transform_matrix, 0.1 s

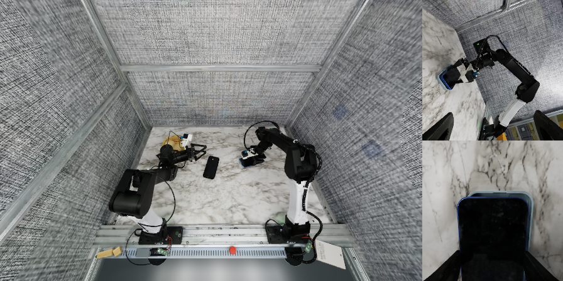R 407 -206 30, -9 29 -95, 96 29 0, 71. L 352 99 220, 29 -96 5, -32 -5 95, 93. Camera -60 64 795, 64 0 -77, -1 -100 0
right matrix: -0.274 0.957 -0.089 0.407 0.914 0.289 0.285 -0.206 0.299 -0.003 -0.954 0.030; gripper: 0.071
left matrix: 0.901 -0.321 0.291 0.352 0.291 -0.049 -0.955 0.099 0.321 0.946 0.050 0.220; gripper: 0.093

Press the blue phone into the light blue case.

right matrix: -0.283 0.958 -0.055 0.412 0.914 0.287 0.287 -0.203 0.290 0.031 -0.956 0.038; gripper: 0.052
left matrix: 0.901 -0.322 0.291 0.352 0.291 -0.048 -0.955 0.099 0.321 0.946 0.050 0.221; gripper: 0.094
